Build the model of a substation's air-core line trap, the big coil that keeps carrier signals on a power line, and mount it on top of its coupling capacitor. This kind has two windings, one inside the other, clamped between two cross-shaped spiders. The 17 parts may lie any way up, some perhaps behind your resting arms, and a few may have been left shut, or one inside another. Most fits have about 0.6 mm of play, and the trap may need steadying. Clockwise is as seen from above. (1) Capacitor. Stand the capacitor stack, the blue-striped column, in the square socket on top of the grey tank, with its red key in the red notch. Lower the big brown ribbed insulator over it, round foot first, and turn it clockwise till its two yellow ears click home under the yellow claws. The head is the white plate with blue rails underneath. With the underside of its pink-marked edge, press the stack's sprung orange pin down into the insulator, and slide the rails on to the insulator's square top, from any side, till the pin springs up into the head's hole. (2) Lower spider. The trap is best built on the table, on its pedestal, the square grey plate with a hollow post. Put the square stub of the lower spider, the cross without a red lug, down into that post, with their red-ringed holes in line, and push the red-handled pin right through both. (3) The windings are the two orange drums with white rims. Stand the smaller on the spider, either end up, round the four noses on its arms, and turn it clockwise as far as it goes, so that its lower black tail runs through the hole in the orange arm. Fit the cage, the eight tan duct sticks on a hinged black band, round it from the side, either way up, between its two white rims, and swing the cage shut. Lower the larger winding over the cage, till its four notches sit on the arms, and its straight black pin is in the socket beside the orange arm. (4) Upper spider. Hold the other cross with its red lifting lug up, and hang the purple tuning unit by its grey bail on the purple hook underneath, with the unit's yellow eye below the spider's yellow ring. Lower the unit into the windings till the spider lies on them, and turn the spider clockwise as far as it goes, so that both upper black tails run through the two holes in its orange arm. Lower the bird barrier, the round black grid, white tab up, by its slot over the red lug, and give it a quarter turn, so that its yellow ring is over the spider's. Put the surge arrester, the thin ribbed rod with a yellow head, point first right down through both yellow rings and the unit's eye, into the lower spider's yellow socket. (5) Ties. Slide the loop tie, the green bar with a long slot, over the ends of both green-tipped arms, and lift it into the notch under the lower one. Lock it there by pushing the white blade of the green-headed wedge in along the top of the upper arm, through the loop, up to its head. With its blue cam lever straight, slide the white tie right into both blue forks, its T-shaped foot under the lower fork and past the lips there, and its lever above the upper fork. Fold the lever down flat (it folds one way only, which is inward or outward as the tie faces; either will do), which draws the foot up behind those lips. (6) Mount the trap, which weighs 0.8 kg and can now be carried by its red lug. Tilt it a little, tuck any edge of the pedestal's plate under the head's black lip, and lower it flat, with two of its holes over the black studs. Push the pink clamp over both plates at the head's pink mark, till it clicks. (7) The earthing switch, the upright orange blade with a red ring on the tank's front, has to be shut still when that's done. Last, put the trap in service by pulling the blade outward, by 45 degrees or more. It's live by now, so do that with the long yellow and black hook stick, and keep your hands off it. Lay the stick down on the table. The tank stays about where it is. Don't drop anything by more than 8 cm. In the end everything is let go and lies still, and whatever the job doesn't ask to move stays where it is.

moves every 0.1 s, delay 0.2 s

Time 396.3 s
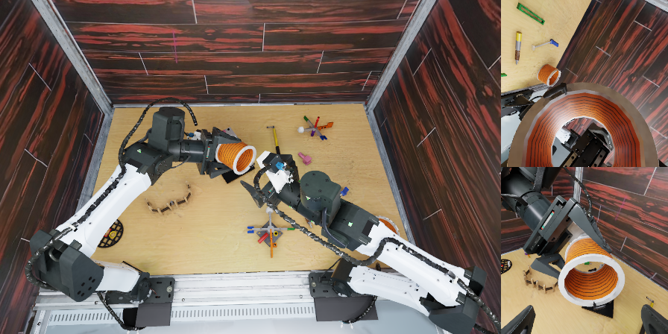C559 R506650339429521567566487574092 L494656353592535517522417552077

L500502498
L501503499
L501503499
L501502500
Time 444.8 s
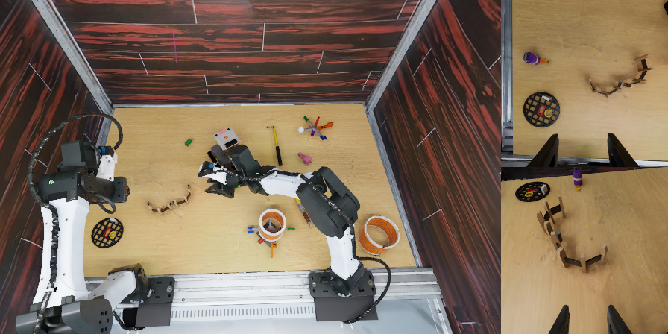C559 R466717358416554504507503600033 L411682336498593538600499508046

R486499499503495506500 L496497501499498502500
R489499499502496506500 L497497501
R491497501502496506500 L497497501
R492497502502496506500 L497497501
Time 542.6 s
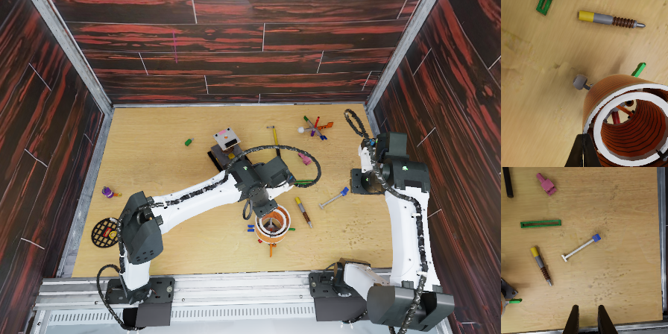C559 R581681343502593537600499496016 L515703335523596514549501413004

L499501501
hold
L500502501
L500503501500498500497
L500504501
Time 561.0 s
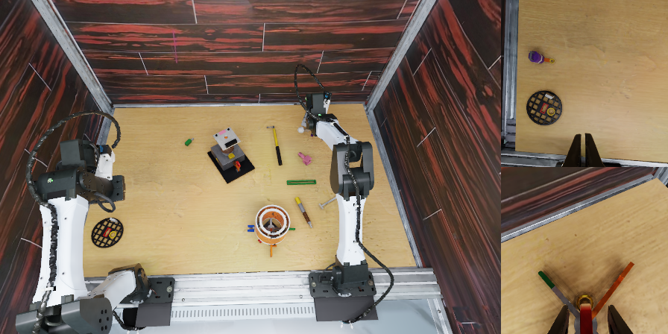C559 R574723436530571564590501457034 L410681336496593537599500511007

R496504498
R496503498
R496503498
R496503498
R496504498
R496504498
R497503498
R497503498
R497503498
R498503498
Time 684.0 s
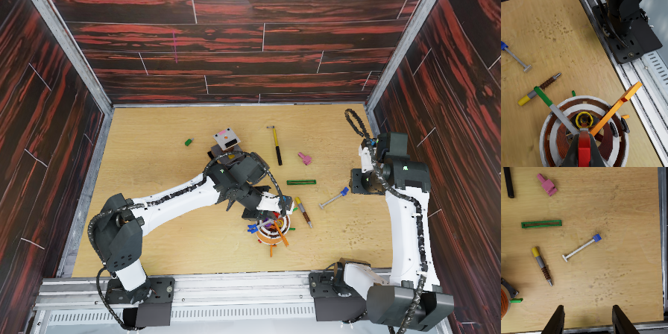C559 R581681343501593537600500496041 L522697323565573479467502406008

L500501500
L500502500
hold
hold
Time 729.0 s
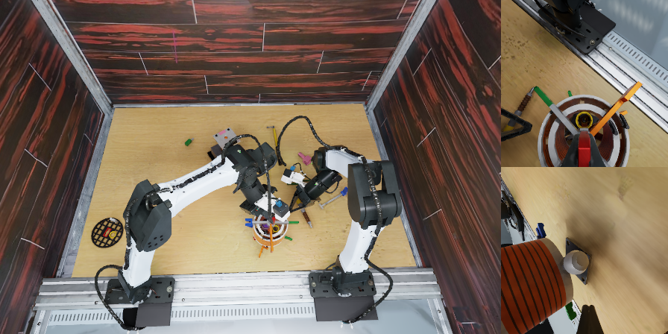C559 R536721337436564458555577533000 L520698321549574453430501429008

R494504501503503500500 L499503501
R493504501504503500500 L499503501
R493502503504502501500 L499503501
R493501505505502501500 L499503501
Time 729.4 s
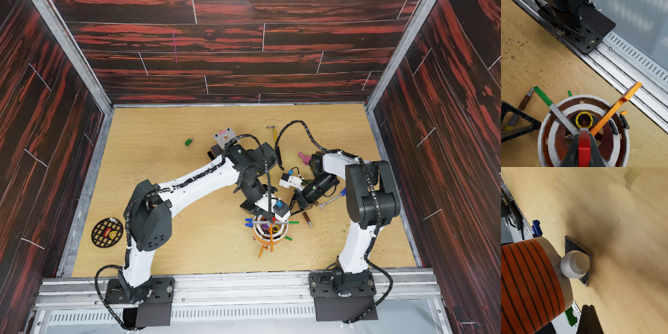C559 R535724334436563457556577531000 L520698321549574453430501429008

R493501505506502501500 L499503501
R493502504505502500500 L499503501
R494500505505502500500 L499503501
R493498508506502501500 L499503501
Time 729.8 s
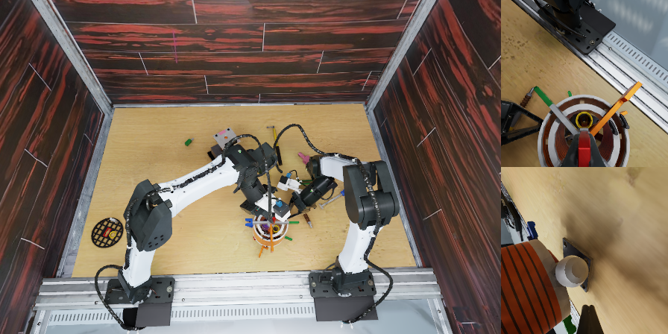C559 R533726333436563457556577530000 L520698321549574453430501429008

R492498509506502501500 L499503501
R492497510505501501500 L499503500
R491496511505501501500 L499503500
R492496512505502501500 L499503500
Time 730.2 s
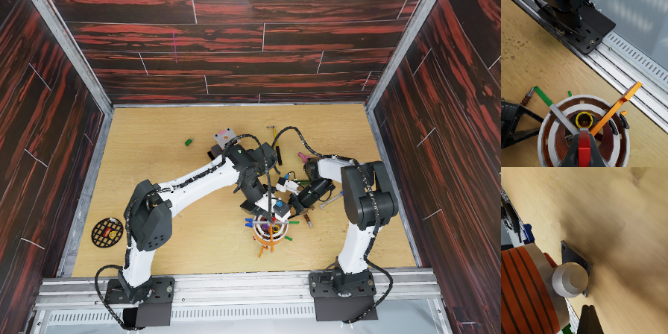C559 R532727333436564457556577531000 L520698321549574453430501429008

R492496515505502501500 L498502501
R492495516505502501500 L498503501
R491495516505501501500 L499502500
R491497514504501501500 L499502500
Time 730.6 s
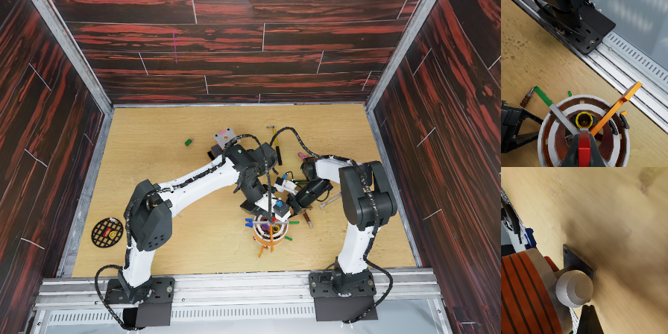C559 R530727333436564458556577531000 L520698321549574453430501429008

R490498514504501501500 L499502500
R490498514504502501500 L499502501
R489498515504502502500 L499502501
R488498516505502502500 L499502501
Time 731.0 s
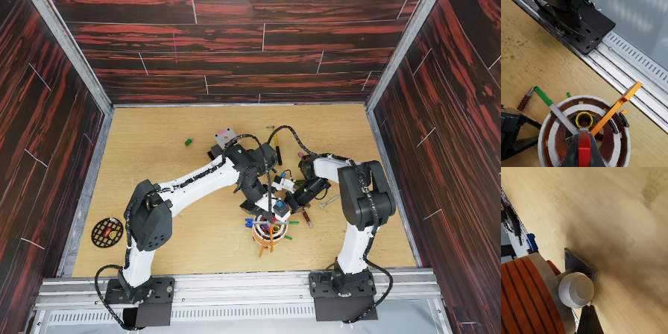C559 R529727334436564458557576531000 L520698321548574453430501429008

R487498516505501502500 L499502500
R486498517505501503500 L500502500
R486498517506501503500 L500502501
R500500500500500500500 L500502501
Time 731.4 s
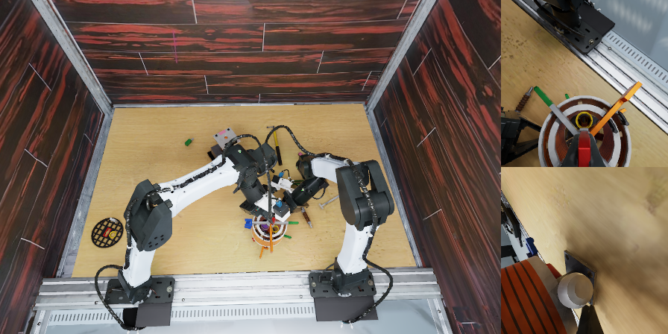C559 R527727334437565457558576530000 L520698320548574453430500429008

R500500500 L500502501
L501502501
L501502501
L501502501
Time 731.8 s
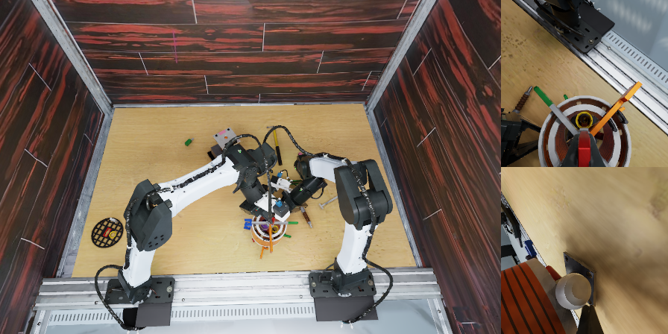C559 R526727334437565456558576529000 L520698320548574453430500429008

L502493497500501497493
L504485494499501494493
L504485494499501494493
L504485494499501494493
L504485494499501494493
L504486494499501494493
L504486494499501494493
L504486494499501494493
L504486494499501494493
L504486494499501494493
L504486495499501494493
L504487496499501495493
L504487496499501495493
L504487497499501495493
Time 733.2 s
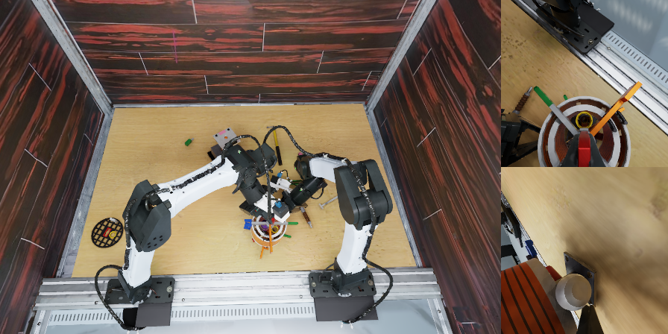C559 R526727334437565456558576530000 L520698320548574453430500429008

L504487497499501495493
L504487497499501495493
L504487497499501495493
L504487497499501495493
L504488497499501495493
L504488497499501495493
L504489497499501496493
L504489497499501496493
L504489497499501495493
L504489497499501495493
L504489497499501496493
L504489497499501496493
L504489497499500495493
L504489497499501496493
L504489497499501496493
R500499502 L504489497499501496493
R501499503501500501500 L504489498499500496493
R501499504 L504489497499501496493
R500499504502500501500 L504489497499500496493
R500498504 L504489497499500496493
R500498505502500502500 L504489498499500496493
R500498505 L504489498499501496493
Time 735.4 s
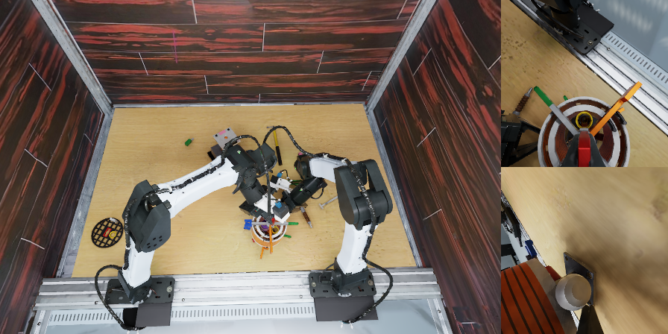C559 R526727334437565456557576531000 L520697320548574453430501429008

R500498506502501502500 L504489498499501496493
R500497506502501502500 L504489498499501496493
R500497506502501502500 L504489498499500496493
R499497506502501502500 L504489498499500496493
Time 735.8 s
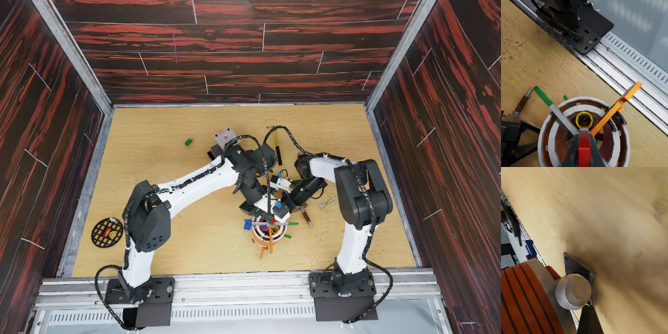C559 R527727335437565457556576532000 L520697320548574453430501429008

R499497506502501502500 L503489498499500496493
R499497507503501502500 L503489498499501496493
R499496507503501502500 L503489498499501496493
R497496507503501502500 L504489498499500496493
R495496507502500502500 L503489498499500496493
R494497507 L503489498499500496493
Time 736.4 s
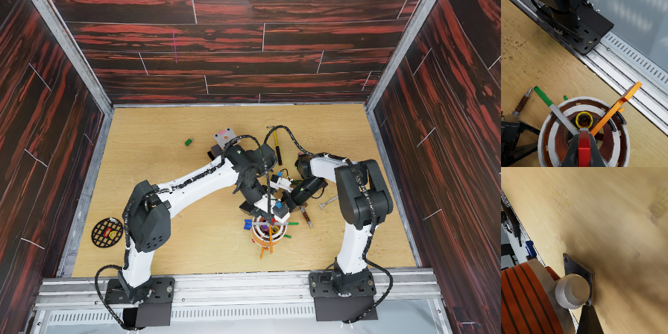C559 R527727335437565458556576533000 L520697320548574453430501429008

R493497508 L503489498499500496493
R493497509 L503489498499500496493
R492497508 L503489498499501496493
R492498508 L503490498499501496493
R491499507 L503491498499501496493
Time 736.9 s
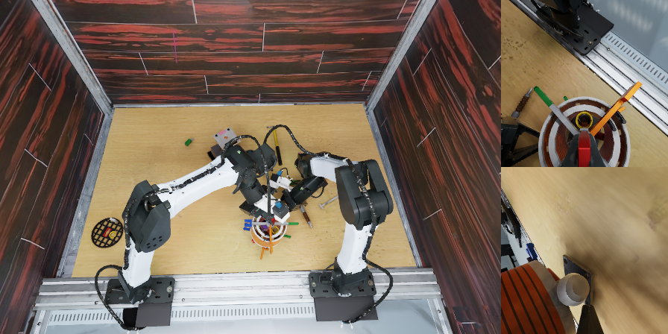C559 R526727336436565458555576534000 L520697320548574453430501429008

R492499506 L503492498499500496493
R492500505 L503492499499500497493
R492500505 L503492499499500497493
R492500505 L503493499499500497493
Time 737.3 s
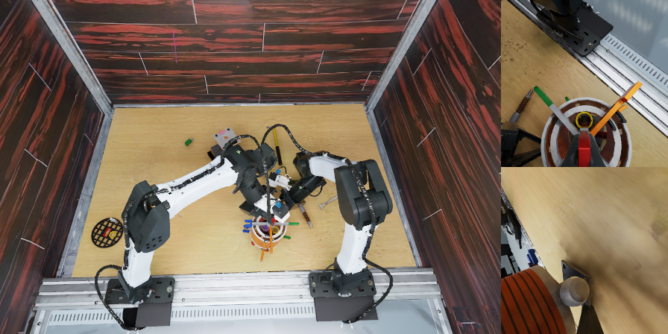C559 R525726337436565459555576535000 L520696319549573452429501429008

R491500505 L503493500499500497493
R491500505 L503493500500500497493
R492501504 L503494500500500497493
R492502503497502500500 L503494501500500497493
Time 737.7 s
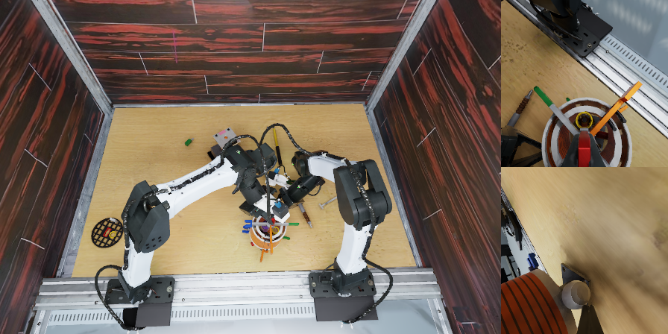C559 R524726338436565460554576536000 L520696319549573452429501429008

R493502502497502500500 L503494501500500497493
R494503501497501500500 L503494501500500497493
R495502501 L504494501500500497493
R495502501 L504494501500500496493
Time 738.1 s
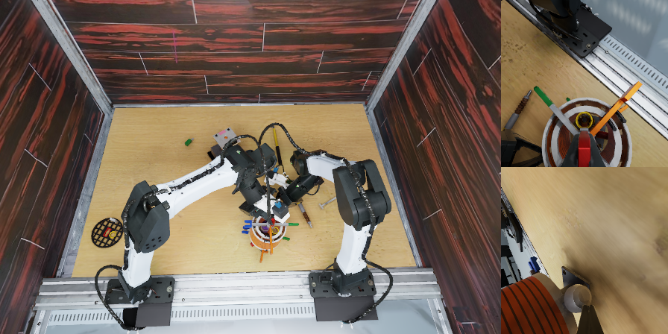C559 R523725338435565460555576536000 L520696319549573452429500429008

R495502501 L504494502500500496493
R495502501 L504494501500500497493
R495502501 L504494501500500496493
R495502501 L504494502500500496493
R496503501 L504494502501500496493
R498503500 L504494502501501496493
R500502499 L504495502501501496493
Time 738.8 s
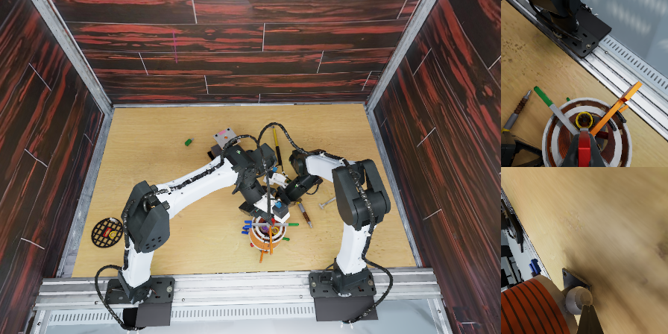C559 R522725339435565460554576536000 L520696319549573451430500429008

R501502498 L504495502501500497493
R502502498 L504495503501500497493
R502502499 L504495503501500497493
R503502499 L503495503501500497493
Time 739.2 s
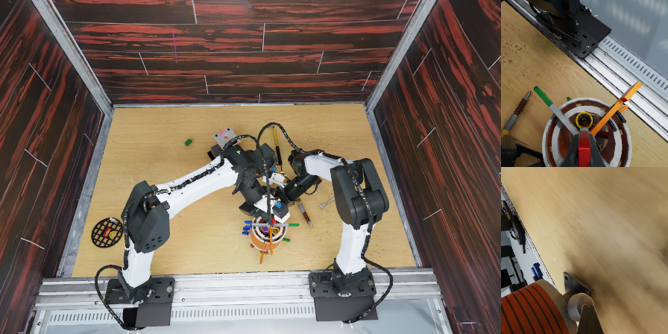C559 R521726339434564460554577535000 L520696318549572451429500429008

R503502499 L503495503501500497493
R503502499 L503495503501500497493
R503503499 L503495503501500497493
R503503499 L503495503501500497493
R503502499 L503495503501500497493
R503502499 L502496503
R503502499 L502496503
R503502499 L501496503
R503502499 L501497502
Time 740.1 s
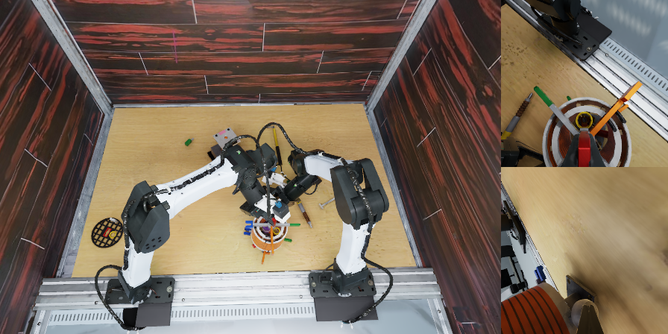C559 R521725339434564460553577535000 L520696318550572451429501429008

R503502499 L500497502
R503502499 L500497501
R503502499 L500497501
R502501499 L500497501
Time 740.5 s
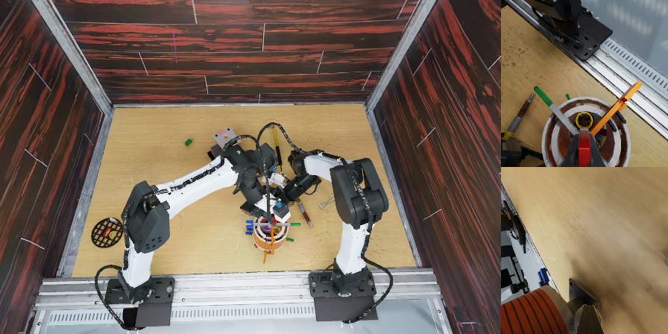C559 R521726339434564460554577534000 L521696319550572451429502429008

R502501499 L500497502
R505497503500500499500 L500497502
R508492506501500500500 L500497501
R508492506 L500497501
R510492505 L500499500
R511493502 L500500500
R511493502 L499501500500500500493
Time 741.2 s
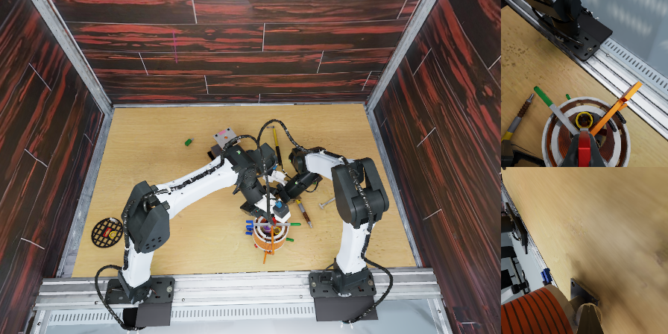C559 R521724341434564460554577534000 L521696319550571451429502429008

R510496500
R510496500 L498502499
R510496500 L498503499
R510495501 L498503499
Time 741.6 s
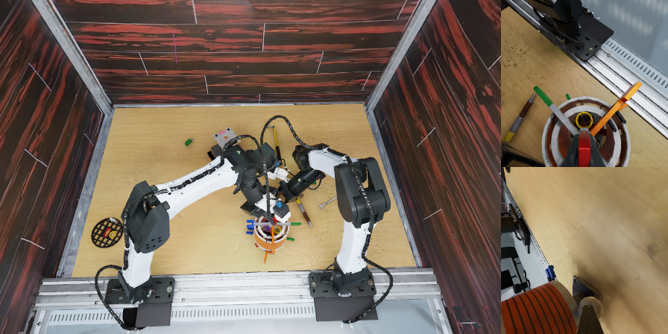C559 R523722342433563460553578534000 L521695319551571452429503429008

R509497501 L498504500
R508500499 L497505499
R506501498 L497506499
R506502498 L497506499
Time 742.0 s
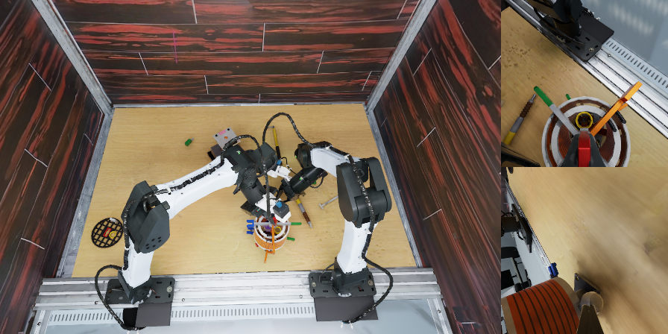C559 R524720343433563461553578534000 L521695319551571452429503429008

R506502498 L497506499
R506502499 L497505499
R506502499 L497505498
R506502499 L496506498
R506502499 L496506499
R506502499 L496505499
R505502499 L497505498
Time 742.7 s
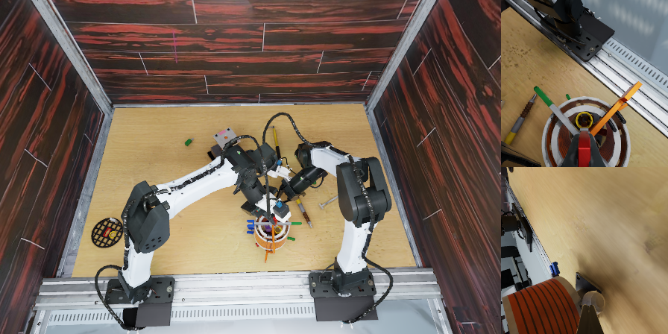C559 R524720343433562460552578534000 L521696319551571452429503429008

R504501499 L497505498
R502501499 L497505498
L497505499
L496505499
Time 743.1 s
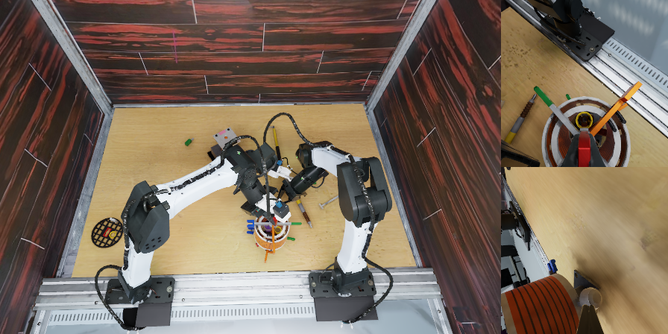C559 R525720342434563460553577535000 L521696319551571452429503429008

L497505499
L497505498
L497505500
L496506502499499502493
L496507501
L497508500
L497509500
L497510500
L496510500
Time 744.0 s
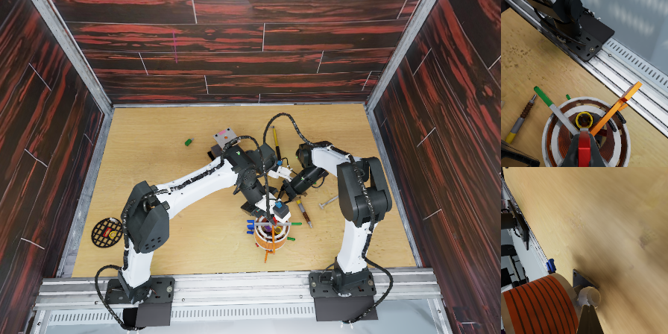C559 R526721342435564460553577535000 L521696319552571452429504430008

L496511501499499503493
L495511501499499503493
L494515502500499505493
L493522504500498508493
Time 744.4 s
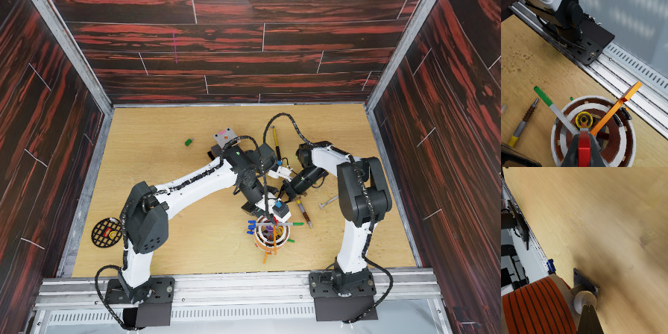C559 R526721342435564460553577535000 L522694318554568451429506430008

L492526505500498509493
L492527505501498510493
L491527505501498510493
L491527505501498510493
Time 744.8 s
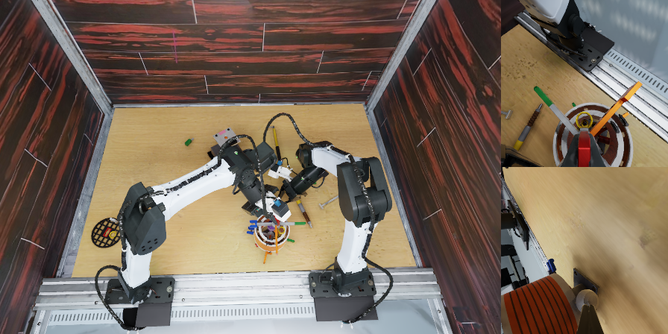C559 R526721342435564460553577535000 L523692318556566450429508430008

L491527505501498510493
L491527505501498510493
L491527505501498510493
L492524506501498509493
L493522507502498509493
L493522507502498509493
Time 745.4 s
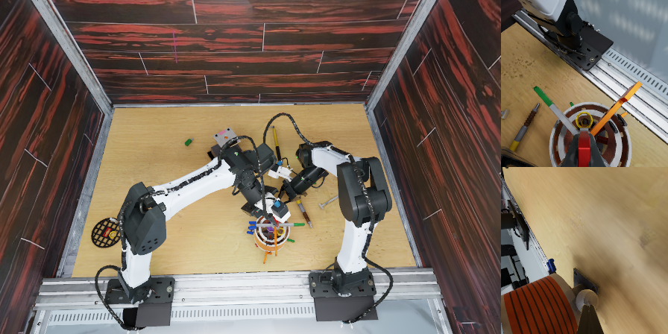C559 R526721342435564460553577535000 L522693317555566450429506430008

L493522507502498509493
L493522507502498509493
L493522507502498509493
L493522506502498509493
L494521505501498508493
L495518504500499507493
L497515504500499506493
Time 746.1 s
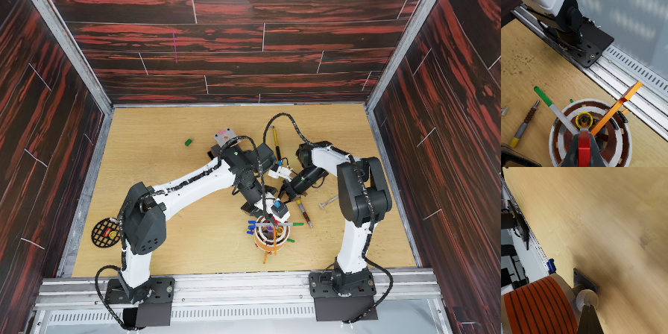C559 R526721342435564460553577535000 L522694318554568451429506430008

L497514503500499505493
L498514503500499505493
L498513503500499505493
L498513503500499505493
L498513503500499505493
L498513503500499505493
L498513503500499505493
L498512502500499504493
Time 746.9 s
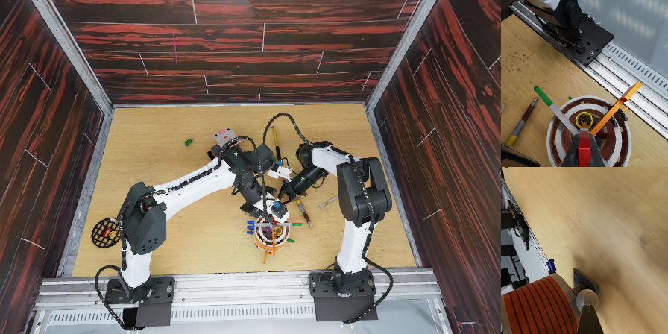C559 R526721342435564460553577535000 L521695318554569451429505429008

L498509502500500503493
L498509502500500503493
L498509502500500503493
R504494499497503501540 L499501499500500501493
R508489499494506502540 L500494497500500499493
R512489497490511503537 L500494496500499500493
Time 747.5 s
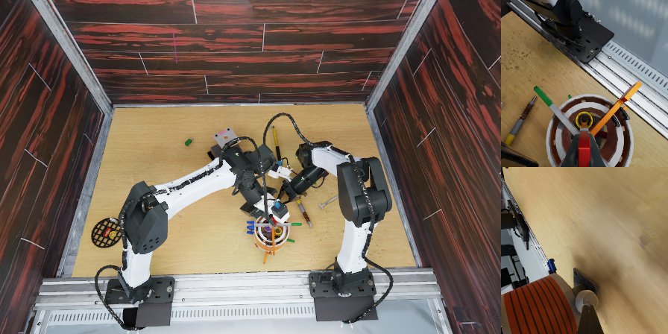C559 R526721342435564460554577535007 L521696318553569451429504429008

R511491495488514505513 L500494496
R508495492486516507507 L500494496501498500493
R505497491485518507500 L500494496501497500493
R501498492485518508500 L500495496501497500493
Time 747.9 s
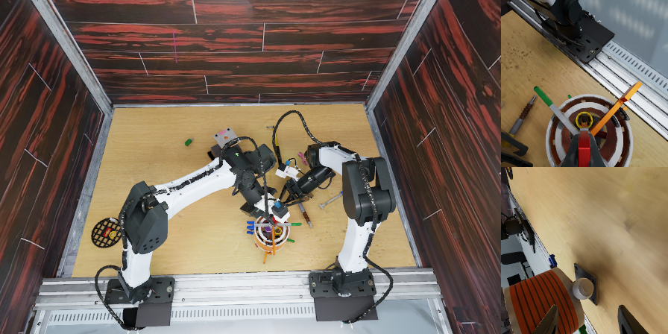C559 R531720342430560461556580523051 L521696319553570451430503429008

R499499495487518508500 L499494496501497500493
R495500498490516507500 L498494495501497500493
R493501499492515507500 L498494495501497500493
R493499502495511506500 L498494495
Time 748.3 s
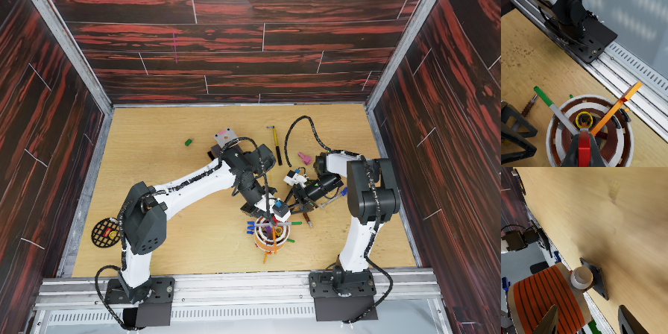C559 R533722338422551463555584500051 L521696319554569453432503427008

R492498504498508505500 L498494494
R491498505499506504500 L498494494502498501493
R490499502499505504500 L498494494
R489499500499504504500 L498494494
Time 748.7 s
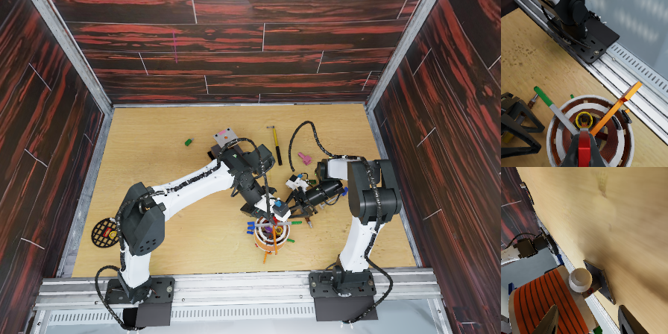C559 R532723336418546467552585490051 L522696319555569454434503425008

R491498502500504503500 L498494494501498501493
R492496503501503503500 L498494493
R494495504501502503500 L498494493501497501493
R494495503501502503500 L499494494501497501493
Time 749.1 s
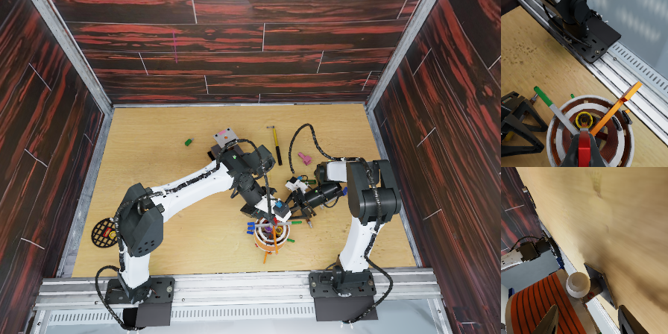C559 R531724336417545468551585487051 L522696319556570455435503424008

R495495503501502503500 L499494495501497500493
R495495503501502503500 L499494495500497500493
R495496502501502503500 L499494495
R495496502501502503500 L499494495500497500493
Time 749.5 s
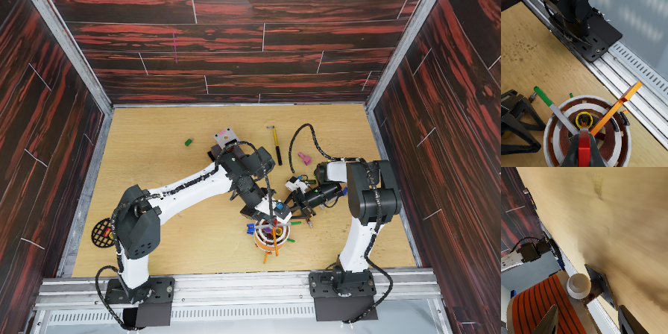C559 R531724336416545469551585487052 L521696318556571457437502422008

R495495502501502503500 L500494495
R495495502501501503500 L500494495501497500493
R495495502501501503500 L500494495
R495495502501501503500 L500492496
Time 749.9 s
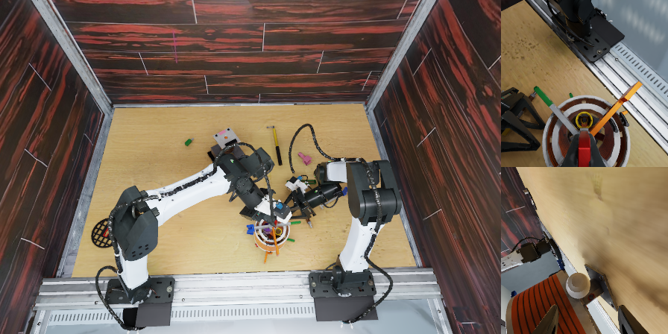C559 R531724336416545469551585486052 L521696318556571458439501420008

R495495502501501503500 L501489498502500497493
R495495502501501503500 L501488498502500497493
R496496502 L501488498502500497493
R497497502 L501488498502500497493
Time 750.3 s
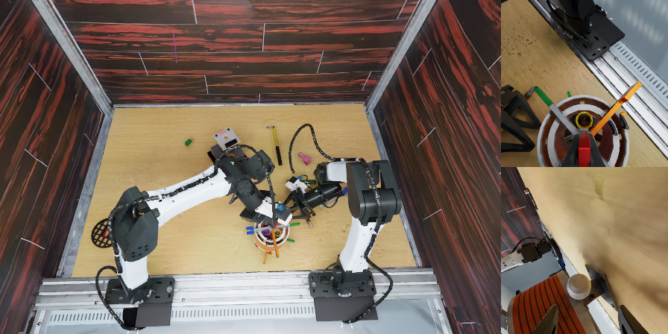C559 R531724336416544469550585486052 L521698317556572458440500420008

R498498502 L501488498502500497493
R499499501 L501488498502500497493
L500488498502500497493
L501489498502501497493
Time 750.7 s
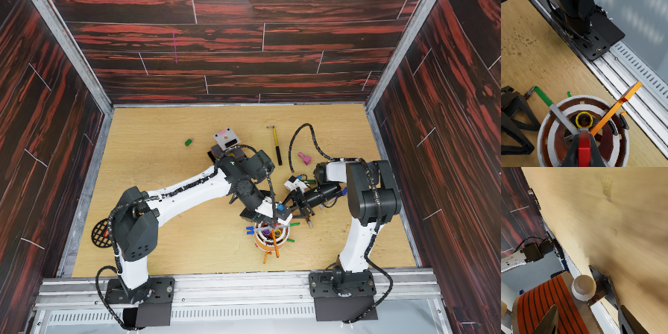C559 R530723336415543470549586487052 L521698317556572459441499419008

L501489498501501497493
L501490498501501497493
L501490498501501497493
L501490498501501497493
L501490498501501497493
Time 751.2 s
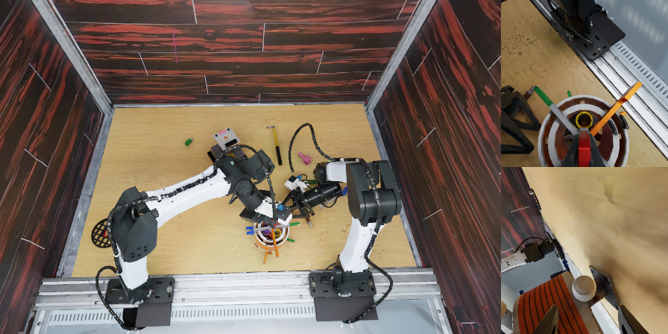C559 R530723336415543470548587487052 L521697317556572459441500419008

L501490498501501497493
L501490498501501497493
L501491498501501497493
L502494498
L502497499
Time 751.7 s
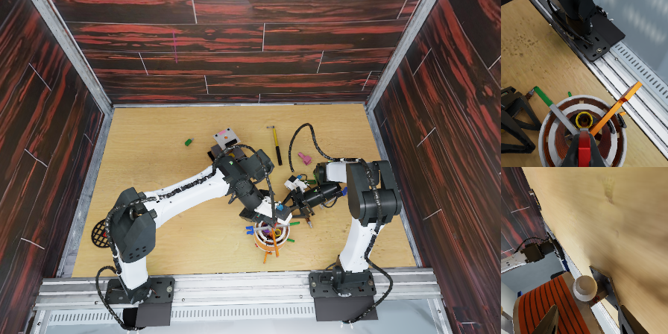C559 R530723336415543470548587487052 L521696317556572460441501419008

L502499499
L502499500
L502499500
L502499500
L503499500
L503499500
L503499500
L503499500
L502499500
R497501500 L503499500
R494502499 L502499500
R492503498 L502499500
R492503499 L502499500
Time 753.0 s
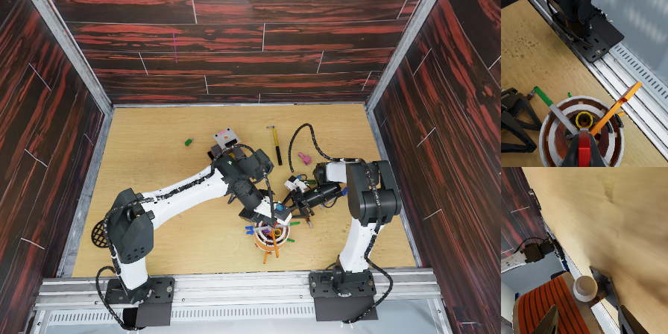C559 R530723336415543470548586487052 L521695317556572460441501419008

R495502501 L502499500
R495503502 L502499500
R494503502 L502499500
R492504500 L502499500
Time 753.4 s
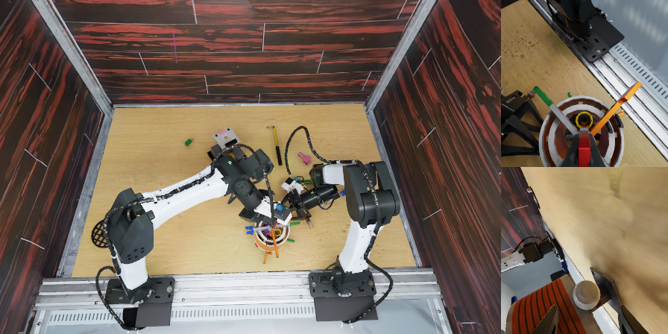C559 R527724335415543469549586487052 L521695317556572460441501419008

R491504501 L502499500
R494503502 L502499500
R494503503 L502499500
R494504502
